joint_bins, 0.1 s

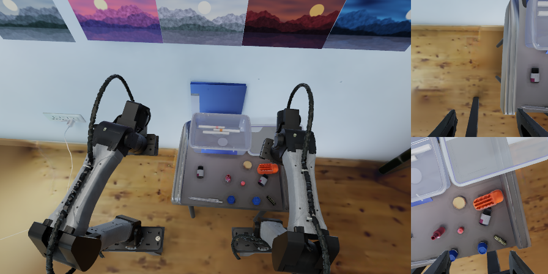R joints -6 68 68 -71 2 13, 241 -261 207, 31 -7 -95, -32 -95 -4, 60. L joints -16 70 75 -72 -6 -14, 257 175 237, 39 -1 -92, -1 -100 0, 66. Camera -116 -32 913, 52 1 -85, 1 -100 0

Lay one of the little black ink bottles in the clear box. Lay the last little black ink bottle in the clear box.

136 125 109 141 135 145 132 110 131 118 140 121 113 156
